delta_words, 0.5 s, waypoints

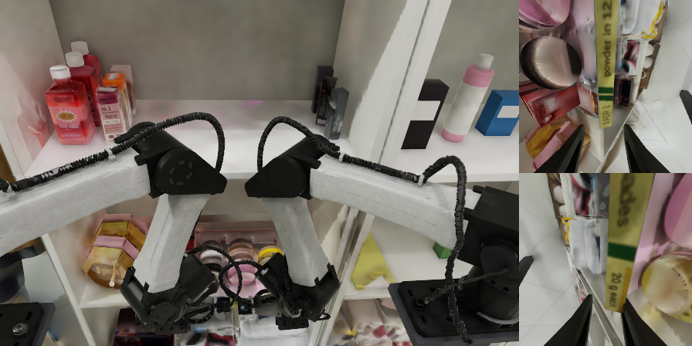R 102 765 505, -5 85 53, -11 -53 84, 36. L -142 729 471, -4 82 57, 7 57 -82, 51. Camera 769, 3 60 80, 100 -5 0

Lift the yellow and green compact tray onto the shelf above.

R left 2 up 5 away 3 tipaway 2 cw 1 tipleft 1 open 1 L left 7 down 3 near 4 ccw 1 tipleft 1 close 1
